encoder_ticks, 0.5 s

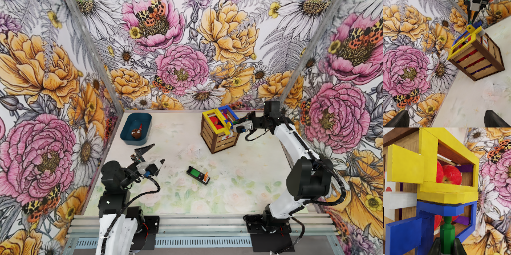R joints 0 96 84 -33 -42 -109, 438 -191 239, 52 66 -54, 53 25 81, 13. L joints 4 24 30 -11 47 51, 209 198 295, 73 -69 -4, -48 -46 -75, 77. Camera -138 63 879, 64 -1 -77, 0 -100 1
2045,3139,2999,1668,1574,809,13,2091,2317,2394,1927,2585,2632,77

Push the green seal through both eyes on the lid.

2066,3116,2975,1687,1604,836,7,2091,2317,2394,1927,2585,2632,77
